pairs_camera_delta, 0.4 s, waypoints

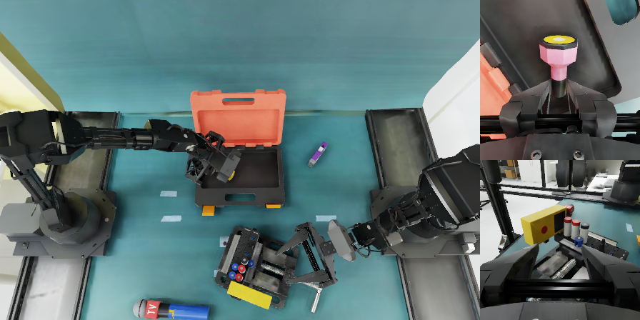R 108 257 724, -94 35 -3, -33 -85 41, 59. L -79 20 929, 23 32 92, -47 87 -18, 21. Camera 873, -2 -42 -91

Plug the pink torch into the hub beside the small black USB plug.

R: position x=-42 y=-59 z=+11 rotation rx=+15.0 ry=+4.7 rz=+6.1 grip=+6 | L: position x=+0 y=-13 z=-68 rotation rx=-1.3 ry=-0.7 rz=-2.9 grip=-21
